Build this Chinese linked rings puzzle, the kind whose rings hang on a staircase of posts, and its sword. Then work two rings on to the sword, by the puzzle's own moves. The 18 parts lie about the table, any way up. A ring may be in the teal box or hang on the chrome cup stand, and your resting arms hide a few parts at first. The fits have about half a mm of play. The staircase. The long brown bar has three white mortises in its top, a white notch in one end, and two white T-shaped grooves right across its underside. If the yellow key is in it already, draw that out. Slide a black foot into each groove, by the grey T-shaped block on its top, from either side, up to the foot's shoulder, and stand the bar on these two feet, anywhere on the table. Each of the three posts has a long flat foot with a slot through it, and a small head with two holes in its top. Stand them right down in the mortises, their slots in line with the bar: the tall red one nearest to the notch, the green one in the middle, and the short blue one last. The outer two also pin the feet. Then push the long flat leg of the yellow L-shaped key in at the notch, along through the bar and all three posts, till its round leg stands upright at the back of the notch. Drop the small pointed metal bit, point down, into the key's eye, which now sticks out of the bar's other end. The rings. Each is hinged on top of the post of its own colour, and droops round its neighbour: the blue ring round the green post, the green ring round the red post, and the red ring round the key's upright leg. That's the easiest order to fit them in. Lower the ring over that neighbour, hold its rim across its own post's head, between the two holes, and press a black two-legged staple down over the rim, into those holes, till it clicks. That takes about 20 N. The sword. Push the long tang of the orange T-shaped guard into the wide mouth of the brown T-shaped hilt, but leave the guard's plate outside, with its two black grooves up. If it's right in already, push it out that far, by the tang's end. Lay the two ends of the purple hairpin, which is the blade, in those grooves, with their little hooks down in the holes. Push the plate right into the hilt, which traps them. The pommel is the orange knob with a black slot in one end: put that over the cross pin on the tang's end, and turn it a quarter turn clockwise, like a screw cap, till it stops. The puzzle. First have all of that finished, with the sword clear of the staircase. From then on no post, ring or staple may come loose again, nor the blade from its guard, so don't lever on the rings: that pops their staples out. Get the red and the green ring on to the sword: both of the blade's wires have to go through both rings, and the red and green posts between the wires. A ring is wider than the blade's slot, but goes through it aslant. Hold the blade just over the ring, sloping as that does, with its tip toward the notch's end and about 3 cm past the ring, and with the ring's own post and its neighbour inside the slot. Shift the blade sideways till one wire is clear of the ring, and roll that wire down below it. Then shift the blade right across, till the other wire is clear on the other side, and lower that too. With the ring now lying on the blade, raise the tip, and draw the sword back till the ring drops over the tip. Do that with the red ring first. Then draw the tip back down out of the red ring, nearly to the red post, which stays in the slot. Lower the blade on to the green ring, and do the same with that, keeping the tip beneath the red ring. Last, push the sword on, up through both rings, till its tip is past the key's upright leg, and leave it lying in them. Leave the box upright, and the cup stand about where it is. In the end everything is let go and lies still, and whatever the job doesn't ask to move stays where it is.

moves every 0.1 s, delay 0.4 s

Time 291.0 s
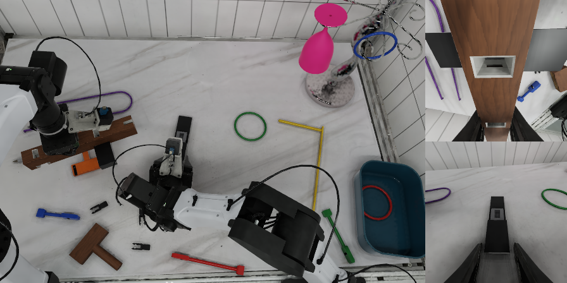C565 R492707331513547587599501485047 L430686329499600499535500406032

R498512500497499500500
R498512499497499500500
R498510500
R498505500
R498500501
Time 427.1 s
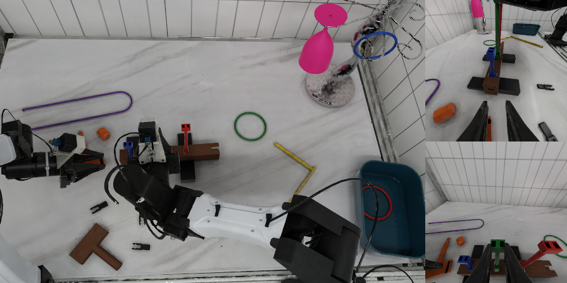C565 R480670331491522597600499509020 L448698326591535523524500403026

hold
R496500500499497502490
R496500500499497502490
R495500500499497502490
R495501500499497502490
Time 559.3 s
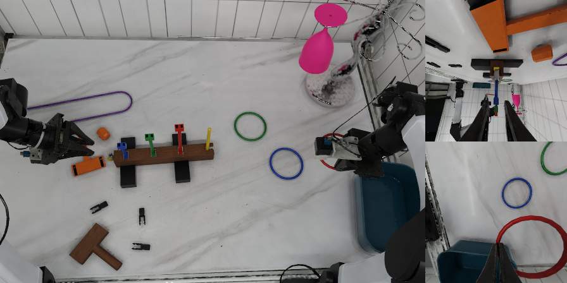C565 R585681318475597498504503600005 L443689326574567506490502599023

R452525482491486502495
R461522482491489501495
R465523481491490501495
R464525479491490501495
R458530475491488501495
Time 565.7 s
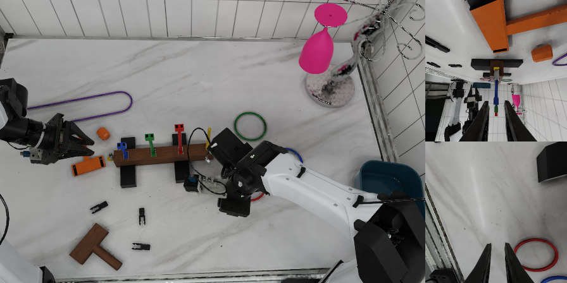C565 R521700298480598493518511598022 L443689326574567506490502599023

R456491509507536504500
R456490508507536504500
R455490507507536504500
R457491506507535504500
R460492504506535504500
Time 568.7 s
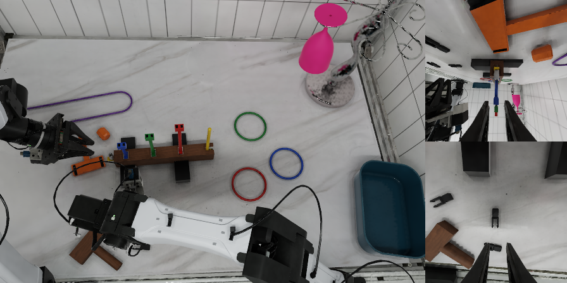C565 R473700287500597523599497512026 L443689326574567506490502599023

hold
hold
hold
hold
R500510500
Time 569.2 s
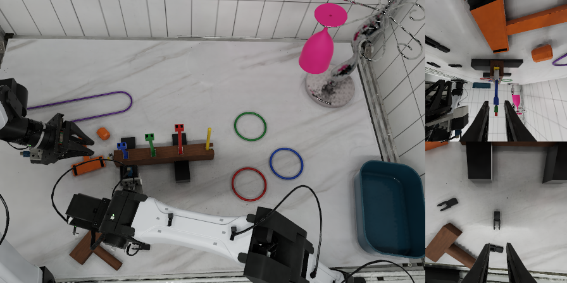C565 R472699288499597525599498511026 L443689326574567506490502599023

R500516502
R501522502
R502522502
R503521503
R503518504500500499500
R503516504
R503516504500500500500
R503516504
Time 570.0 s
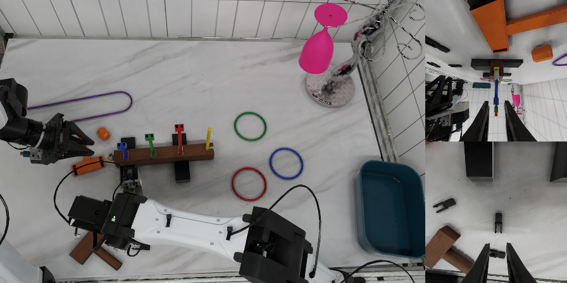C565 R472703288498597525599499511026 L443689326574567506490502599023

R503517504
R503513504
R504511504
R505510503
R505509503
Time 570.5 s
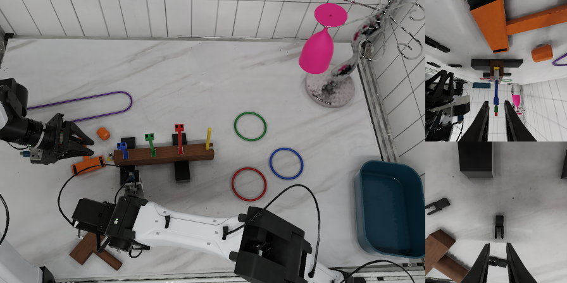C565 R471707288497597525599501511026 L443689326574567506490502599023

R506509503
R507509503
R506507502
R504504502
R501501501
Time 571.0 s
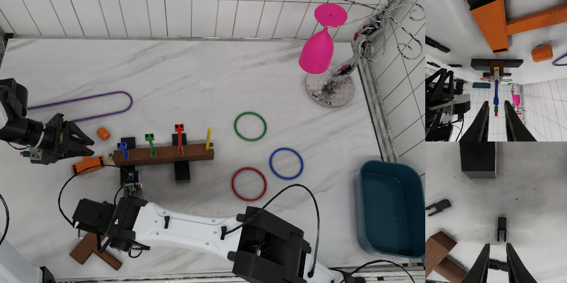C565 R471708289495597526599502511026 L443689326574567506490502599023

hold
hold
R500502499
R500505499
R500508499
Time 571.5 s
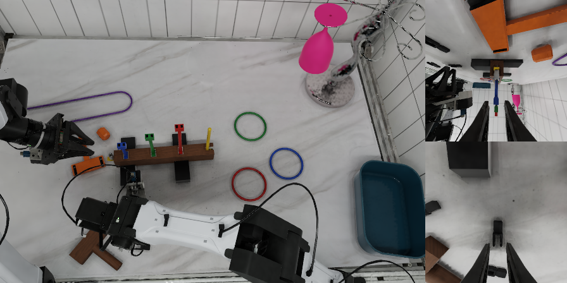C565 R472710290498597525599499511026 L443689326574567506490502599023

R500509499499500499500
R499507500
R499503500
R498502500
R498502500
R498502500
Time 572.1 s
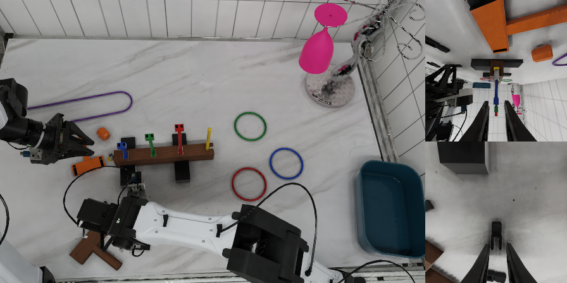C565 R473712289498597525599499512026 L443689326574567506490502599023

R498502500
R498502500
R498502500
R499502500
R499502500500500500480
R500502499500500500480
R501502499500500499490
R502502499500500499492
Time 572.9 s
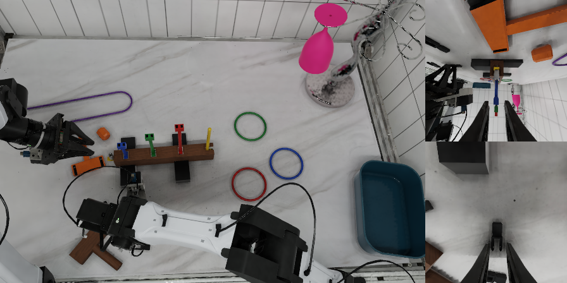C565 R472712290499597525599498512026 L443689326574567506490502599023

R502502499500500499492
R501502499500500499492
R501502499
R501502499
R501502499
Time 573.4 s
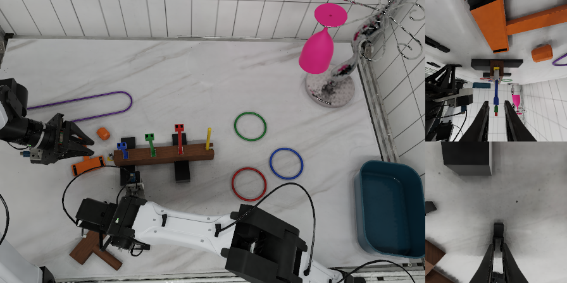C565 R472712290498597525599499512014 L443689326574567506490502599023

R501501499
R501502499
R501502499
R502502499
R501502499
R501487499
R501472499
R506460500504498499490
R509450501509495500490
R514450503514492500490 L501494486503505501500
R516446506518490501490 L503489472506510502500
R513449505518490503490 L504486466507512502500
R510453506520490504490 L505480461509514503500
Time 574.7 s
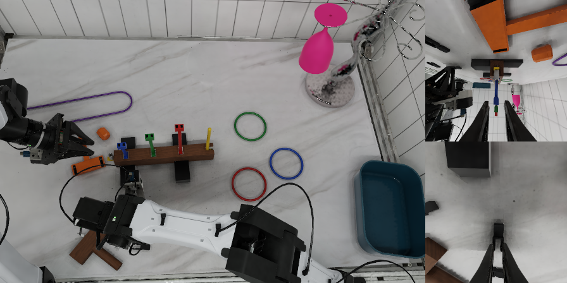C565 R472710290501597525599496512014 L443689326574567506490502599023

R509456507521490504490 L506478459510516503500
R507458508520490504490 L506482460509516503500
R507454508521490505490 L508481458509517503505
R507452510522489506490 L511481457510519503505
R506454509520491506490 L511484462508517502500
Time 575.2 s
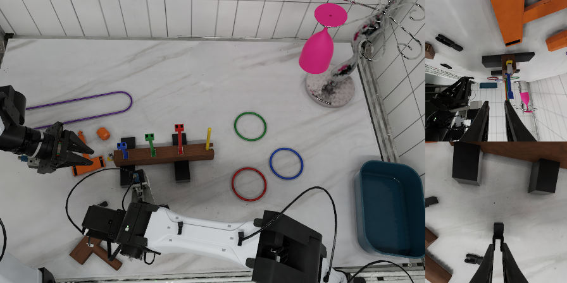C565 R480702291502592539597489522014 L445686317574567503500495600023

R506452509522490506490 L515482464509518502500
R507451509523489506490 L518481464510519502500
R506457507520490506490 L516485470508516502500
R506453508521490506490 L520483473509517501508
R506451509523489507490 L524482477510518501508
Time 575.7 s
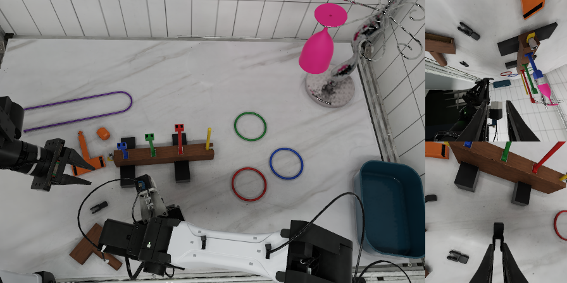C565 R486696292498583556593481531014 L448678304572569498519483597028

R506456506520491506490 L521486482508515501500
R506454506521491507490 L524482488510515501500
R504452507522490507490 L527478494511515501500
R506457506520492507490 L525480497511513500500
R505454506520492507490 L528480501511513500506
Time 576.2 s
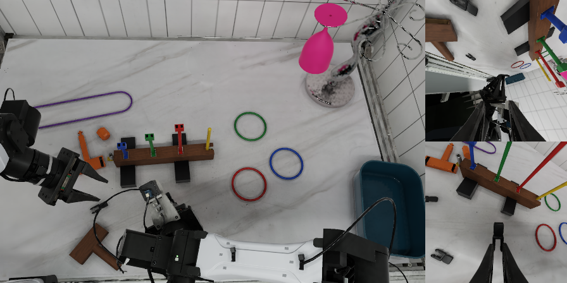C565 R493690294491571570587472540014 L457672295570570490540473588035

R504452506521491508490 L531480505511512500506
R506455504519491508490 L532480508511512499500
R506454504520491508490 L534482513511512499500
R504452504520491509490 L534485516510511499500
R505454504519492509490 L535485517511511499500
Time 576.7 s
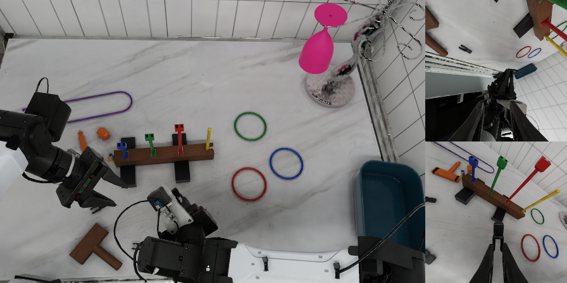C565 R498684295482557580581463545014 L468666292568572483556464574039

R502458503515495509490 L525488513509508499500
R500459503514496510490 L520490513508506499500
R501461503512496510490 L518491512507505499500
R504465503511496510490 L519491511507506499500
R504464502510497510490 L517493510507505499500
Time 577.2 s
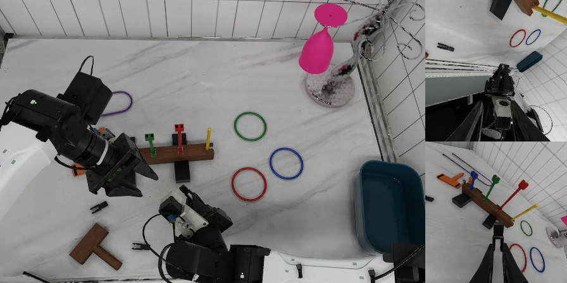C565 R503679296472542586574452548014 L481659295566572478568456559040

R502465502509497511490 L514494509506505500500
R502467502508498511490 L512494508506504500500
R503469502507499511490 L511494508506504499500
R502470502506499511490 L510495506505504499500
R503470502506499511490 L510495507505504499500
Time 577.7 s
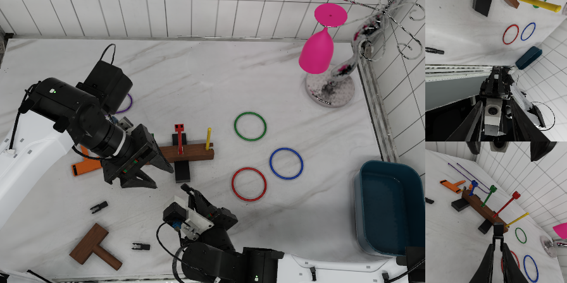C565 R504675297466534588570447548014 L488656298565573477571452552040

R503471502506499511490 L510496506505504500500
R502472501505499511490 L507497505505503500500
R501473500504499511490 L504498504505503500500
R500474500503500512490 L502498504504502500500
R501475500502500512490 L502498504504502500500
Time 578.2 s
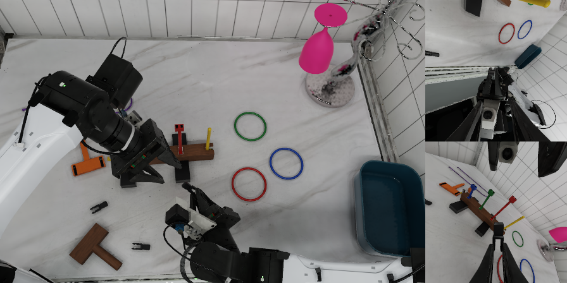C565 R504673297464529589569444546014 L491655300565573477573451548040

R501476500502500511490 L503498504504502500500
R501479500502500510490 L502499503504501500500
R500487500501500507490 L502500502
R500496500 L501500502
hold
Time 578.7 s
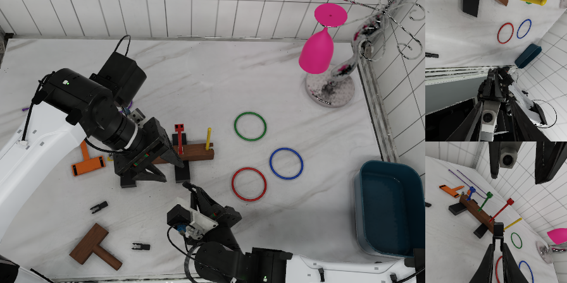C565 R505670297462526589570445546014 L492654300564573477573450546040

hold
hold
hold
hold
hold
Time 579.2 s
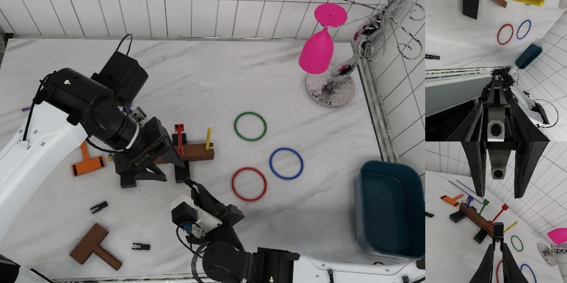C565 R505666297461522589574450545014 L492655301563574478574450545040

hold
L506506496505500502500
L511511493510499504500
L512512492511499504500
L510508498510497503500
L508506505508496501500
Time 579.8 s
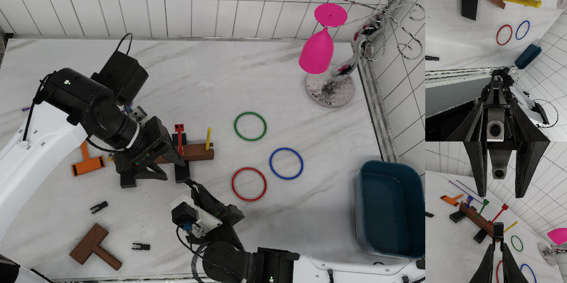C565 R505666298461522589574450545014 L492655301563574479574449544040

L507509505506495501500
L505507503504496501500
L504504502503497500500
L504502503502497499500
L503504502501497500500
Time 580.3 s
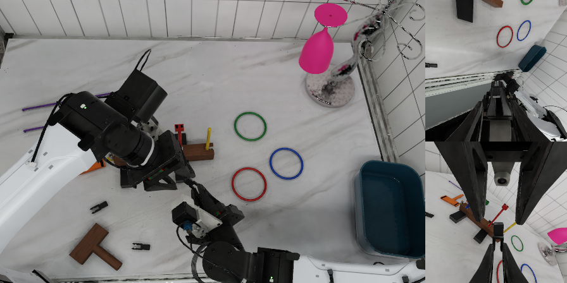C565 R505666298461522589574450545014 L497660298559579485578449537040

L504505500
L503504500
L502503500
hold
hold
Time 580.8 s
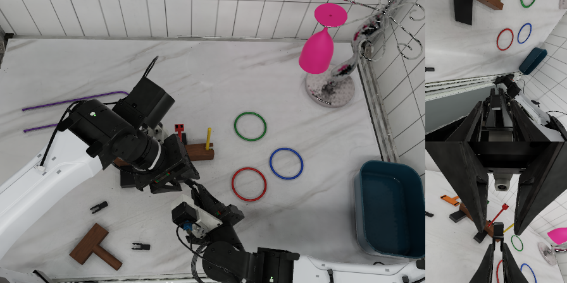C565 R505666298461522589574450545014 L499663298558580487578449537040

hold
hold
hold
hold
L499498500
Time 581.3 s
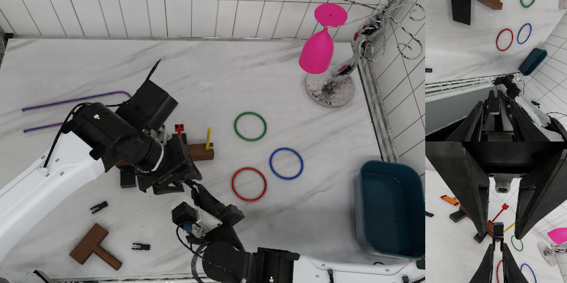C565 R505666297461522589574450545014 L500663298558580488578449537040

hold
hold
hold
hold
L500500500500500500465
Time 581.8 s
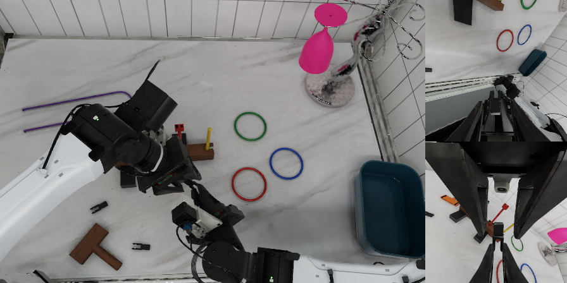C565 R505666297461522589574450545014 L500664298559580489577449538040

L500500500500500500465
L500500500500500500483
L500500500500500499494
L500500500500500500494
L500500500500501500494
